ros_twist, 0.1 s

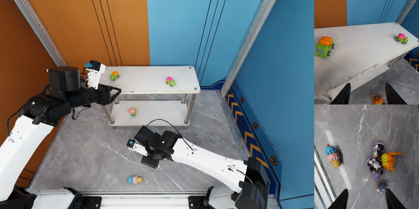R 178 -21 145, 19 29 -94, 95 -30 9, 58. L 358 115 398, 71 -55 -44, -50 -83 24, 54. Camera -54 -63 796, 64 0 -77, 0 -100 -1

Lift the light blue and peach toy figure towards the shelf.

right_twist: {linear: {x: -0.124, y: 0.100, z: -0.117}, angular: {x: -0.43, y: 0.23, z: 0.54}}
right_gripper: {position: 0.052}
left_twist: {linear: {x: -0.163, y: -0.142, z: -0.083}, angular: {x: -0.36, y: 0.15, z: -0.03}}
left_gripper: {position: 0.055}
